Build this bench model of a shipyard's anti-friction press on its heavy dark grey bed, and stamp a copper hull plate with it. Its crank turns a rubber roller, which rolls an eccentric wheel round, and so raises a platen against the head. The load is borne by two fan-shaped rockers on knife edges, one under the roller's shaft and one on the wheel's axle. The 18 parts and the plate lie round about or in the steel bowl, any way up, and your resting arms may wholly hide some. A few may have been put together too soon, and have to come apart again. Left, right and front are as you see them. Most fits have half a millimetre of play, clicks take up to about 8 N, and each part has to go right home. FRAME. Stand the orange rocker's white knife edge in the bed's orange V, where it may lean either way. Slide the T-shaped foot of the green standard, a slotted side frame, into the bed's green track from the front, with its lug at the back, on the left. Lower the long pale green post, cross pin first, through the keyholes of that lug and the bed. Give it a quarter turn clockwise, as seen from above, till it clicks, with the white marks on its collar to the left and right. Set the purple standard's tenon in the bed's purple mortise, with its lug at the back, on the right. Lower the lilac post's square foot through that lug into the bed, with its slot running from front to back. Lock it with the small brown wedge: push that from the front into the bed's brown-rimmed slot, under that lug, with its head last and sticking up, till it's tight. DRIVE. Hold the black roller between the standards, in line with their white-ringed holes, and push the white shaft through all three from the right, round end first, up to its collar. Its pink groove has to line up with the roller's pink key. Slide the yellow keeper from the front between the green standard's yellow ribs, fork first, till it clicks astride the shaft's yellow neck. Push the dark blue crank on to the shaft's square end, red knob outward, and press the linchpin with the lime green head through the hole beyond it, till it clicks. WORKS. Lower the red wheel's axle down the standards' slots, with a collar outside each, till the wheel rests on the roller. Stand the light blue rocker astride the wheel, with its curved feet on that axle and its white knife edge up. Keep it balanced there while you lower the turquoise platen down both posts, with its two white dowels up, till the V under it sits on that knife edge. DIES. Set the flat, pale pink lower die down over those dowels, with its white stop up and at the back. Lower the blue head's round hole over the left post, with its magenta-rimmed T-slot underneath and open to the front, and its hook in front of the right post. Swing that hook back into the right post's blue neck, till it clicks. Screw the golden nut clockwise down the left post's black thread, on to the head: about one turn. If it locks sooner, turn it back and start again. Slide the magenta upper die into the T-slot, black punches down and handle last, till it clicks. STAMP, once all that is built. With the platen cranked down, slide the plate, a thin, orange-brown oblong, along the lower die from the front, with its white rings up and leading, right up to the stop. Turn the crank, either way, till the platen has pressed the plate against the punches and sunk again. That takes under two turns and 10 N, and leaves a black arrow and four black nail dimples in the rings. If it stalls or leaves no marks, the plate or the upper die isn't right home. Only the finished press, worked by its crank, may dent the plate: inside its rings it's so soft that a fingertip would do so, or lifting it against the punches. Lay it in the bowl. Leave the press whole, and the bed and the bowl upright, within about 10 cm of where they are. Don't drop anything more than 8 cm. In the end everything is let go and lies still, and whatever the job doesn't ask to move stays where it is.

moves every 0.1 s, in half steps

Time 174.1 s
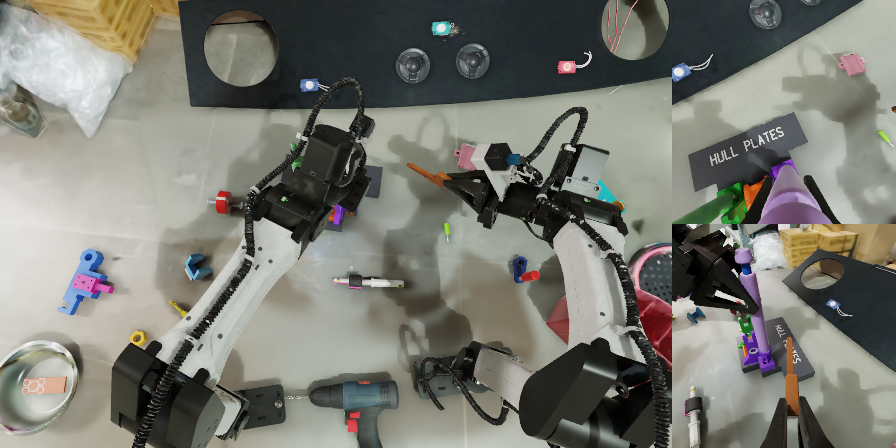C572 R548652320418535546549501587008 L509658328538570561585500448022

L495522495496500503490
L495524495493500505490
L493526493493500505490
L493528493493500505490
L493528493493500505490
L493528493493500505490
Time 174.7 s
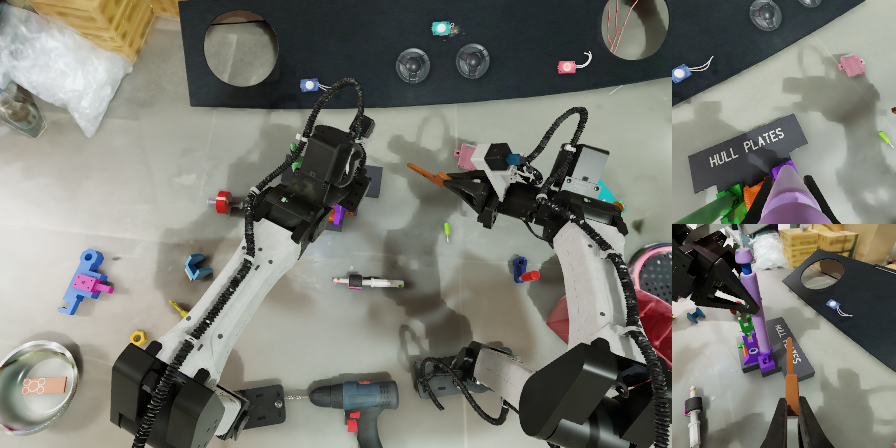C572 R548652320418535546549501587008 L509658328538569561585500448022

L493528491491500505490
L493528491491500505490
L493528491491500505490
L493526491491500505490
L493526493491500505490
L493526493491500505490
L493526493491500505490
L493526493491500505490
L495524493493500505490
L495524493493500505490
L493524493493500505490
L495524493493500505490
L495524493491500505490
L495524493491500505490
L495524493491500505490
L495524493493500505490
L495522493493500505490
L495522495493500505490
L497520496494500503490
L497520496494500503490
L497520496494500503490
L497520496494500503490
L497520496494500503490
L497520496494500503490
L497520496494500503490
L497520496494500503490
L497520496494500503490
L497514496494500503490
L498508496494500503490
L498500496494500503490
L500492496496502503490
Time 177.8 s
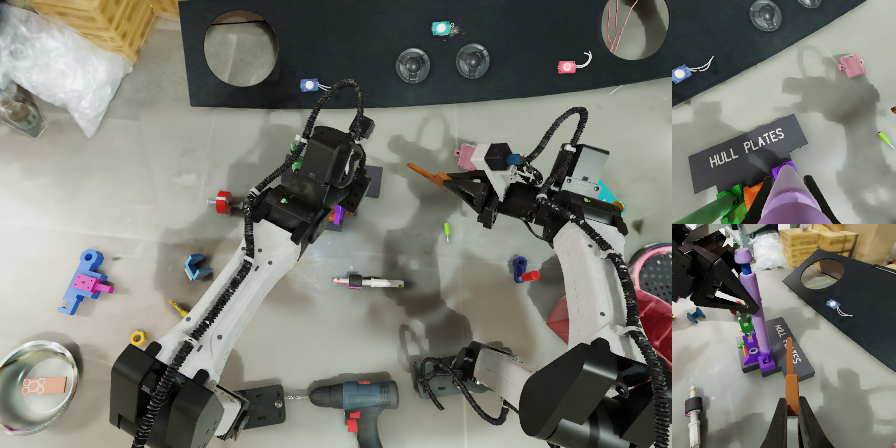C572 R548652320418535546549501587008 L509658328538569561585500448022

L500482498
L504474500498502502490
L506474501
L506474503
L506474503
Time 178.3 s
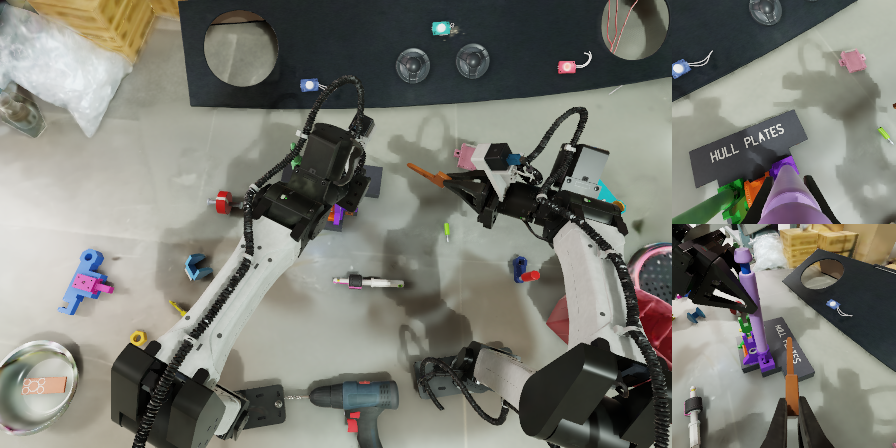C572 R548652320418535546549501587008 L508658328537571559585499448022

L506474503
L507474505
L507474505
L507476505
L507476507506500497490
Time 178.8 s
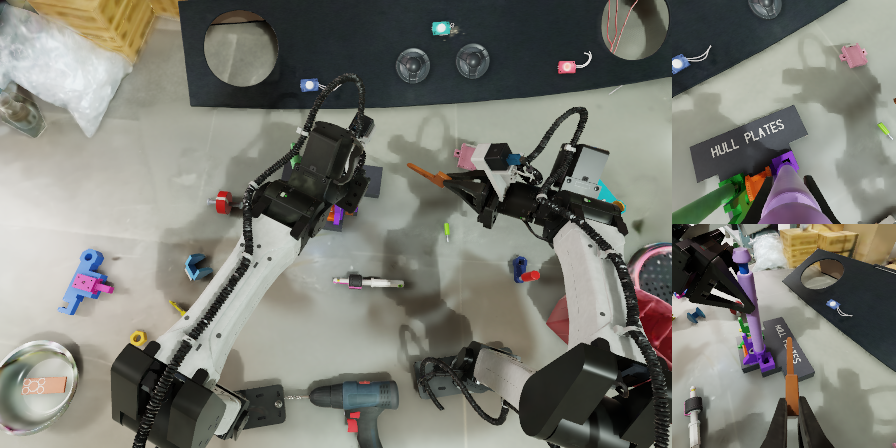C572 R548652320418535546549501587008 L508658327536574557585499448022

L509478507508500497490
L509478509508500497490
L509478509508500497490
L505478511508500497490
L505478511509500495490
